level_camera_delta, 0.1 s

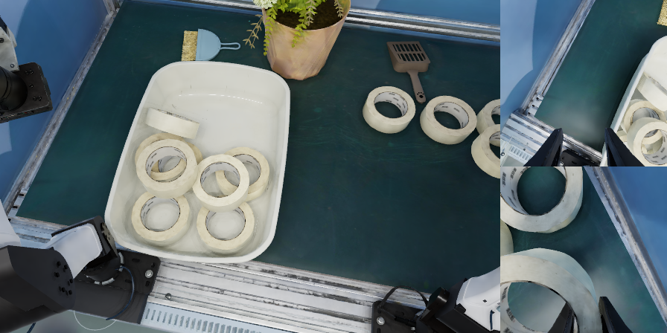R 570 662 371, 21 95 23, 77 -1 -64, 22. L -356 484 380, -14 87 47, 95 -1 31, 42. Camera 746, 0 88 47, 100 0 0

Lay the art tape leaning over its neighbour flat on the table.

R498512503500499502478 L500500500500500500501
